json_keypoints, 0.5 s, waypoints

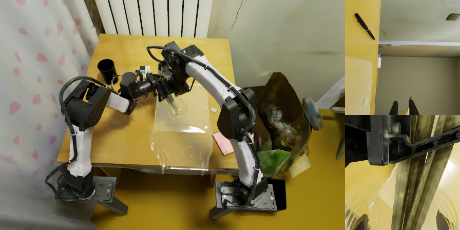R 359 9 142, 1 32 -95, 54 -80 -26, 76. L 468 19 131, 54 -84 -2, 3 0 100, 10. Camera -147 -31 841, 51 2 -86, 5 -100 0
{"right": {"points": [357.7, -28.9, 255.3, 333.1, 47.5, 154.1, 384.8, -29.0, 129.0]}, "left": {"points": [402.9, 120.4, 133.5, 468.2, 19.4, 146.3, 467.4, 19.5, 116.4]}}

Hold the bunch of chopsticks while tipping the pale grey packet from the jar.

{"right": {"points": [358.5, -28.8, 256.0, 339.9, 39.9, 151.9, 382.0, -22.4, 132.2]}, "left": {"points": [403.6, 121.1, 132.4, 467.8, 19.6, 140.6, 467.2, 19.5, 120.7]}}
